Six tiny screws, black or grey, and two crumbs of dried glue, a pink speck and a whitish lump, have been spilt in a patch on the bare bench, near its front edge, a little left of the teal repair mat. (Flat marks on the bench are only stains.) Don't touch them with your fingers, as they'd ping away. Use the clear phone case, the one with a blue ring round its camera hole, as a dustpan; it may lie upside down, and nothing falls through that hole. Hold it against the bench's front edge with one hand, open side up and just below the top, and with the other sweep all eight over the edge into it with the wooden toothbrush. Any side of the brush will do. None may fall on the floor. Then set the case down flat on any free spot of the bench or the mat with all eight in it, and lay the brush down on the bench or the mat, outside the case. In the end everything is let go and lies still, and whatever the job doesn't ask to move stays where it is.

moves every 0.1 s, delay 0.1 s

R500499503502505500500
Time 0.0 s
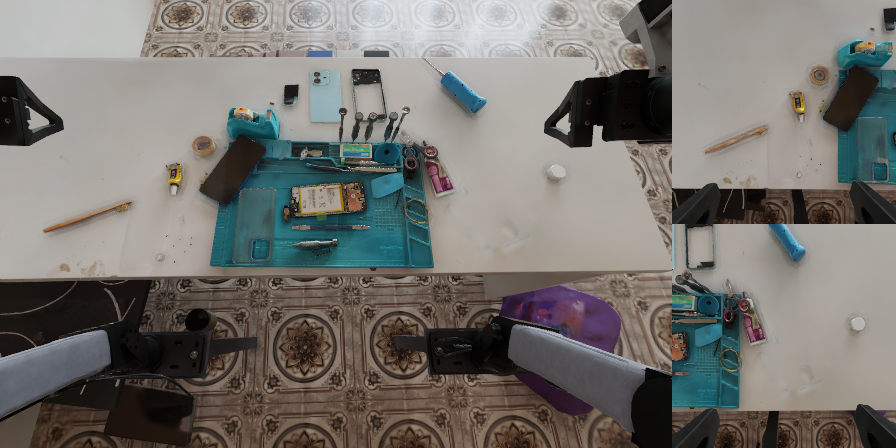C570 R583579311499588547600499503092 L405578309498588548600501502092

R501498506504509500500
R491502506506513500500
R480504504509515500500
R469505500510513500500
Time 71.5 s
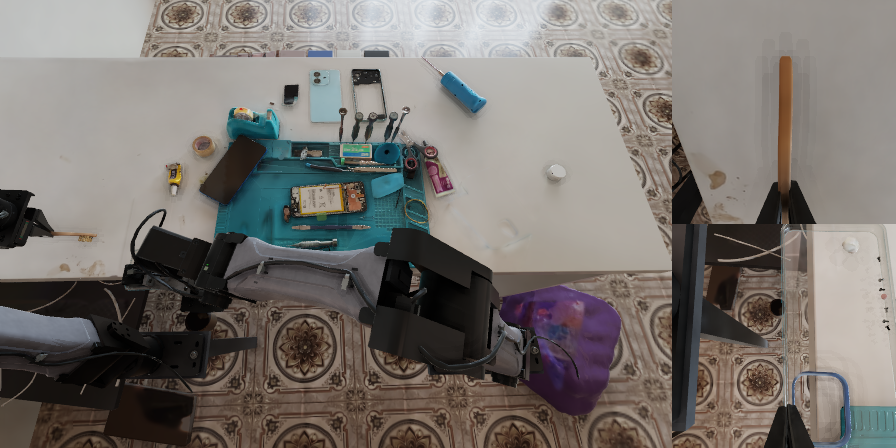C570 R437645269447585499496499600002 L360645294497600501501499600007

R483497527499498504499 L503513497499500499495
R484496526499499505499 L503512497
R480494524499499507499 L503512497
R480493523500499507500 L503512496
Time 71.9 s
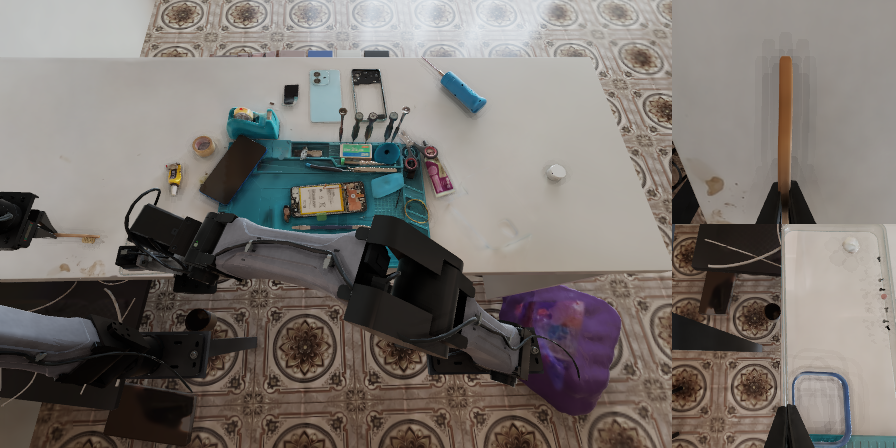C570 R432646277446584499496499600002 L360647294497600501501499600007

R485498517500499506499 L503511497
R490501512499499505499 L504511497
R491502509499499504500 L503511497
R491502509499499505499 L503511496
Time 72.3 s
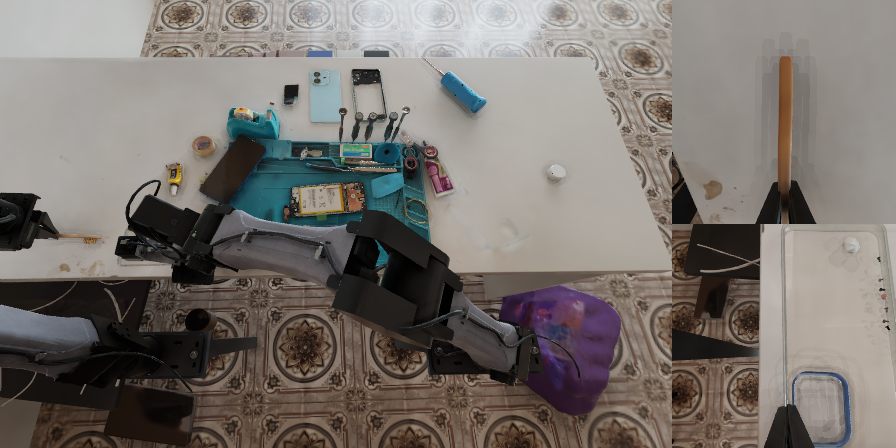C570 R430648280446584499497499600002 L360648294497600501501499600007

R490499510499499505499 L503510497
R491498510499499506500 L504510496
R492500509499499505499 L505510496499500498495
R494503508499499504500 L505510495
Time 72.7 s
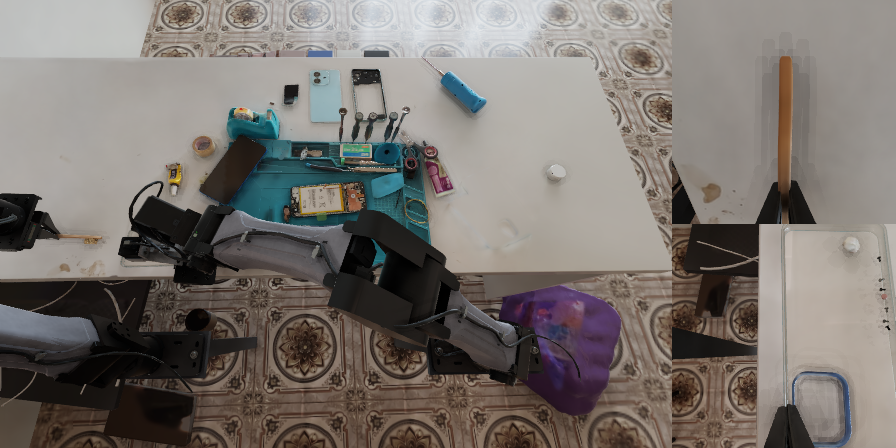C570 R430649280446584499497500600002 L360648294497600501501499600007

R494503507499499504500 L505510496
R494503507500499504500 L505509496
R494503507500499503499 L505508496
R495503507500499503499 L505508496
R495502507499499503500 L505508497
R495502507499499503499 L504507498
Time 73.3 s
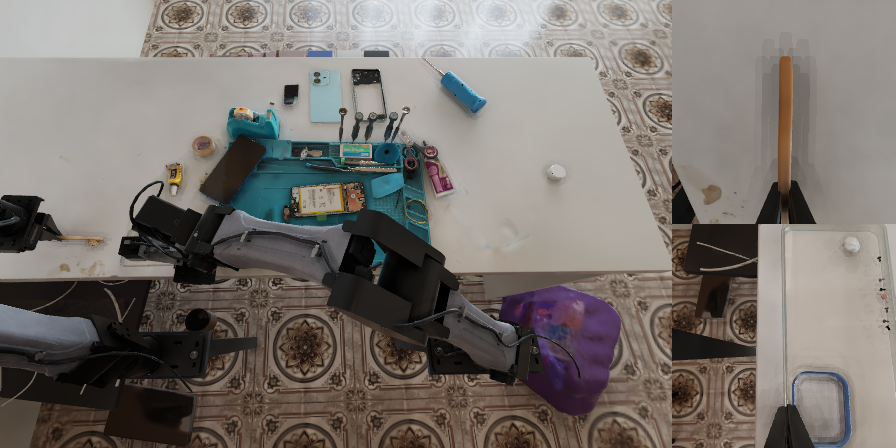C570 R430649280446584499497500600002 L361650293498600500501500600007

R495502507500499503500 L501504500
R496501505
R498500504
R499499502
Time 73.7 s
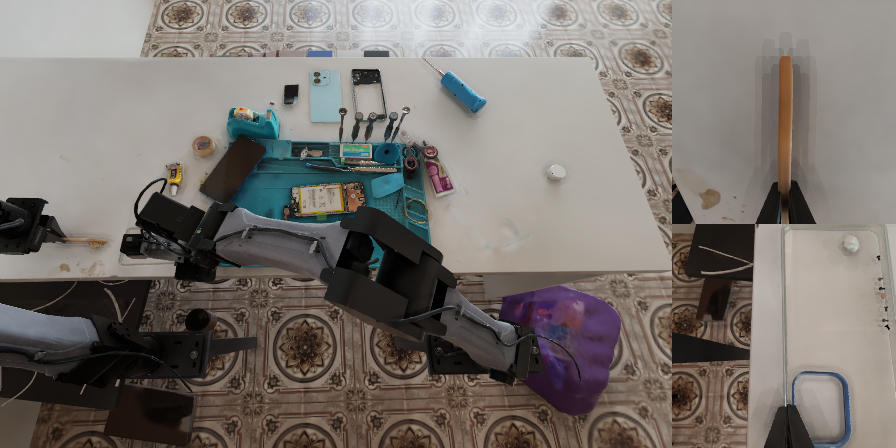C570 R429650281444583497496500600002 L361651293499600500501500600007

R499499502
R499499502
R499499502
R499499502
R499499502
R499499502
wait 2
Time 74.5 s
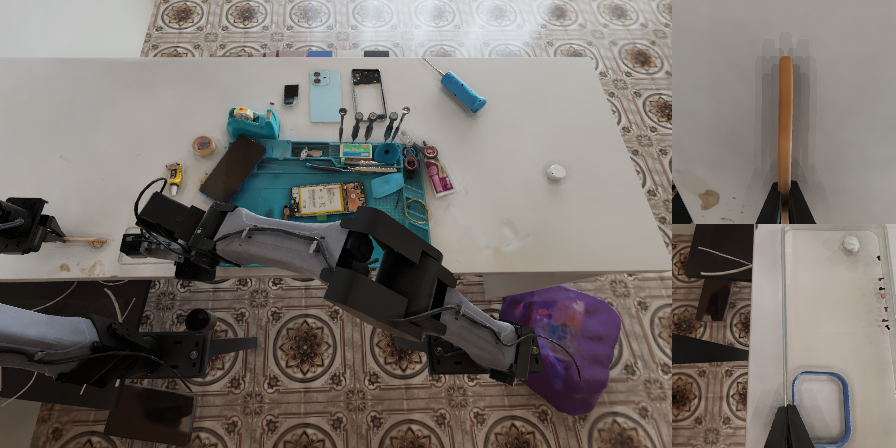C570 R429650282443582498496500600001 L361651293499600501501499600007

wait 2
R500499500500500500524 L500500499499500500525
R500499500500500500523 L501500499499500500525
R500499500500500500517 L500500499499500500519
R500498499
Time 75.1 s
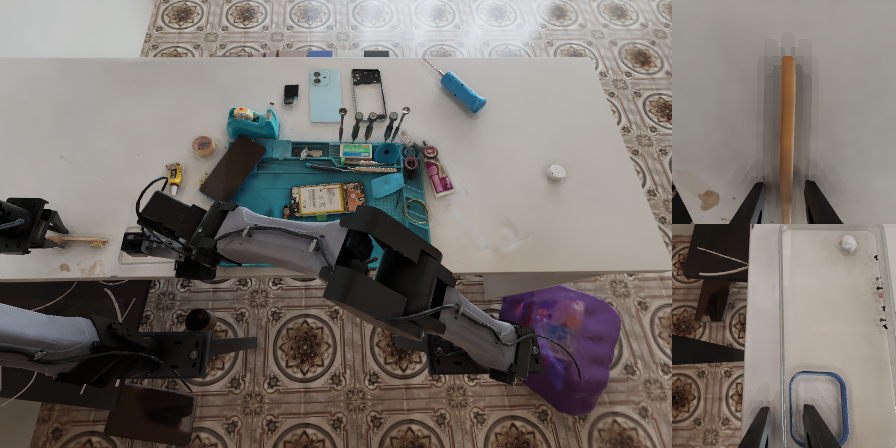C570 R429651282443582498496500600023 L361651293499600500501500600030

R500498498
R500498498
R504498497499500497500 L504497495498500498500
R508498495498500495500 L508494492496500496500
R508488495498500496509 L509485491496500496507
R508481495498500496509 L508476493496501496506
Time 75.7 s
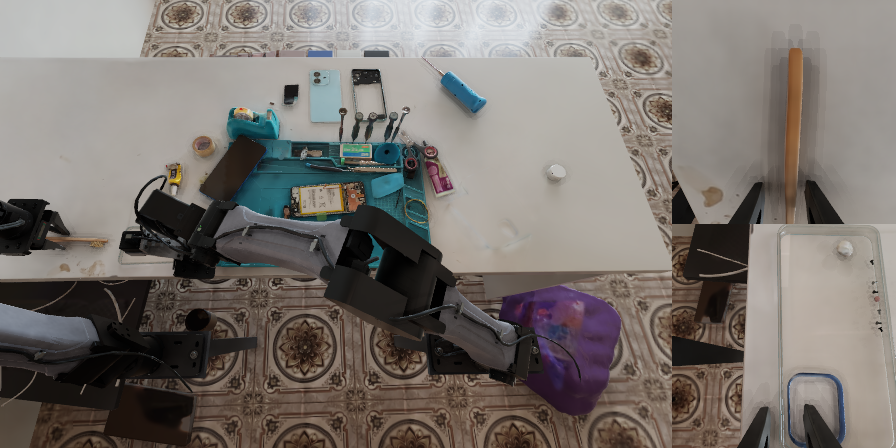C570 R428650283443582498496500600026 L362651292501600498501502600032

R510473496499500498520 L501467498499501499517
R509464498500500501516 L495461503501501501514
R515463497500500500521 L492460503503501502518
R519458497500500501513 L491459503503501503511
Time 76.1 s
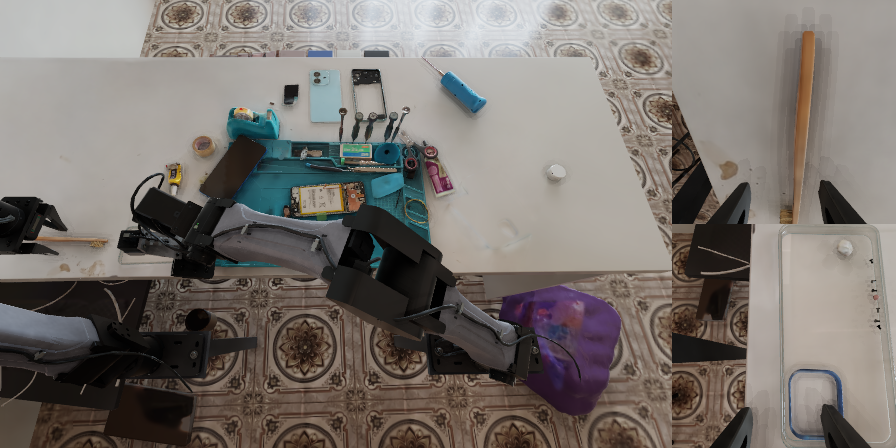C570 R429648282444583497496501600050 L363646291504600495501505600052

R519460498500500501507 L491465502504500504506
R518468497 L492470503504500504500
R517477496 L493475503504501504500
R518484494 L492476504505501505500
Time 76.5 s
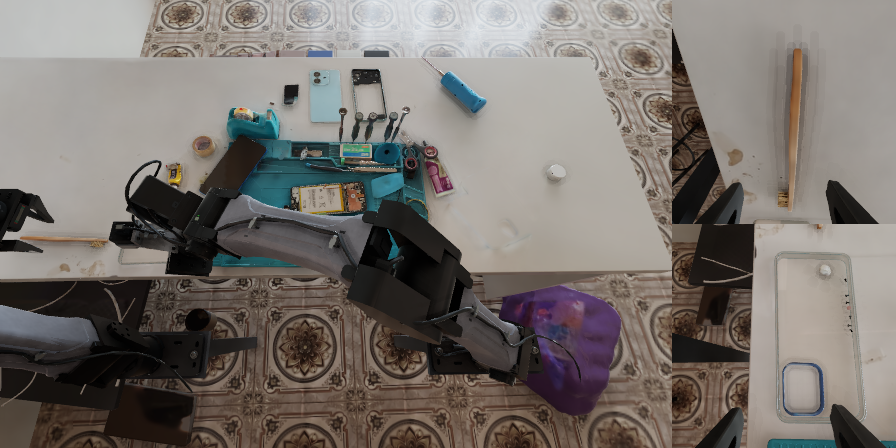C570 R430641284442581499497499600060 L361641292503600496500504600060

R518485493 L492477505505501505500
R515482494 L493479504504501505500
R513480494 L493479504504500505500
R512479495 L494480503504500504500
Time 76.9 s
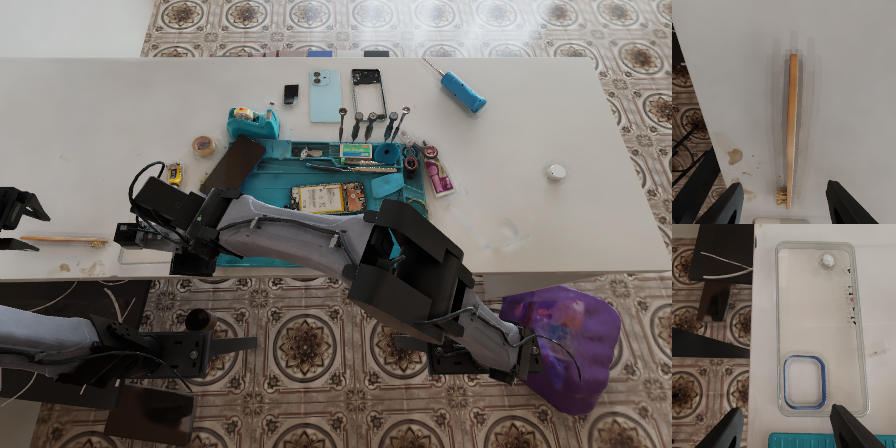C570 R432642283443582498497499600060 L360640292503600497500503600060

R512480495 L495481503504501504500
R512480495 L495481503504501504500
R510481495 L495481503504501504500
R506485496 L495483503504500504500
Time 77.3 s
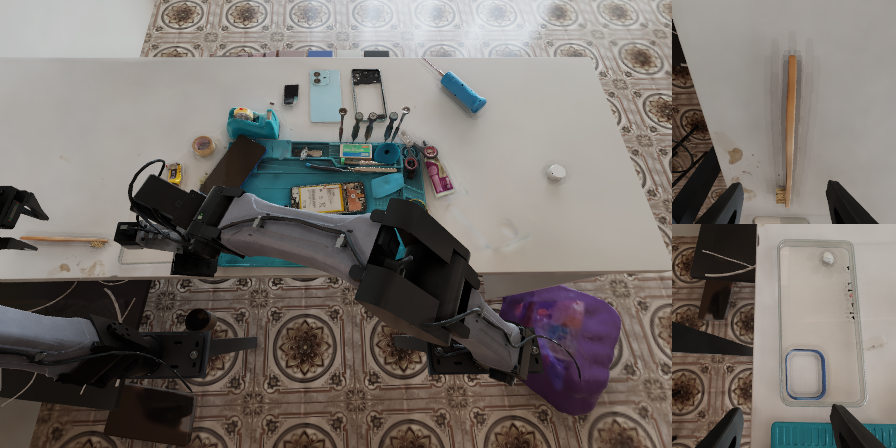C570 R433639283444583498497500600060 L360638293502600497500503600060

R504494497 L497489501502500502500
R502502498 L499497500
R502506498
R500505498 L500502500
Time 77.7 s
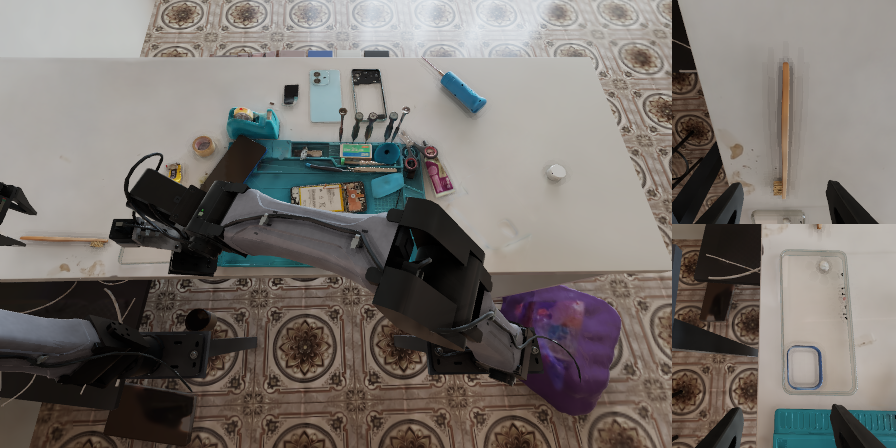C570 R435635282443582498497500600060 L359634293499600500500500600060

R499504499 L500502500
R499503499 L500502500
R498502500 L500502500
R498502500 L500502500
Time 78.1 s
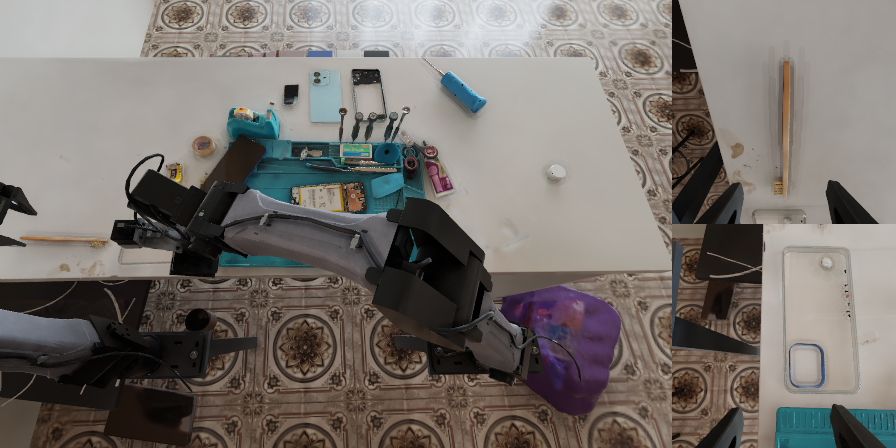C570 R435636282444583498496500600060 L359634293499600500501500600060

R498502500 L500502500
R499502501 L500502500
R499502501 L500502501
R499502501 L500502500
R499502501 L500502500
R499502501 L500502500
R499502501 L500502500
R499502500 L500502500
R499502500 L500502500
R499502500
R499502500
R499502500
R499502500
R499502500
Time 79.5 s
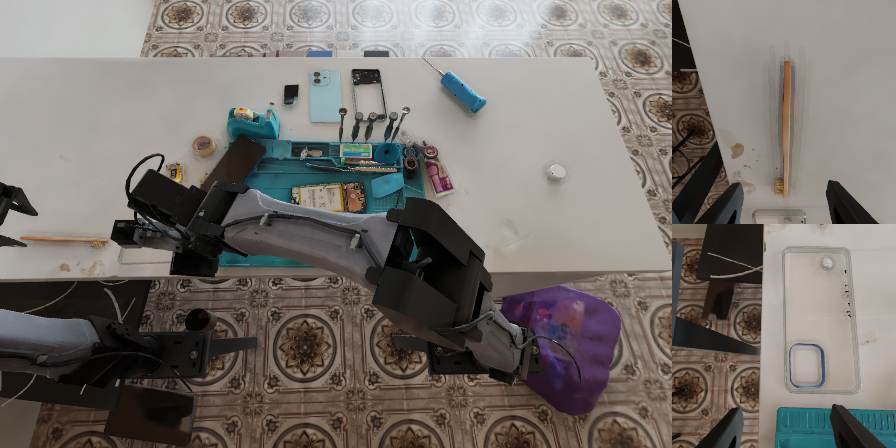C570 R435636282444582497496500600060 L359635293499600500501500600060

R499502500
R499502500
R499502500
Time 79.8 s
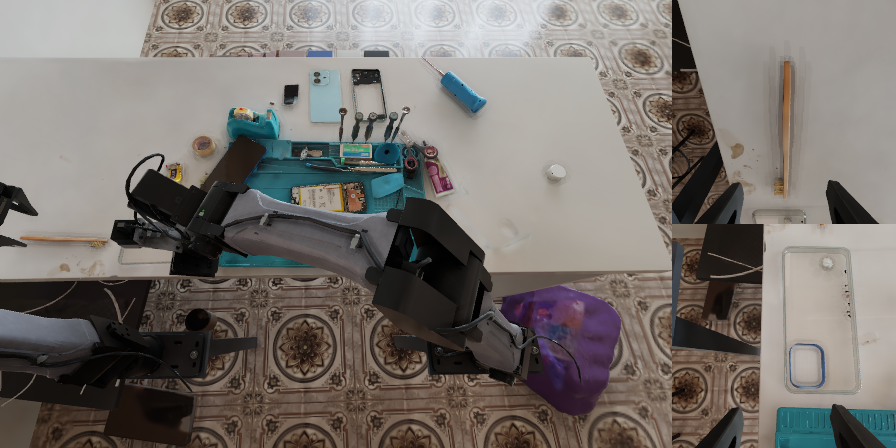C570 R435636282444582497496500600060 L359635293499600500501500600060

done
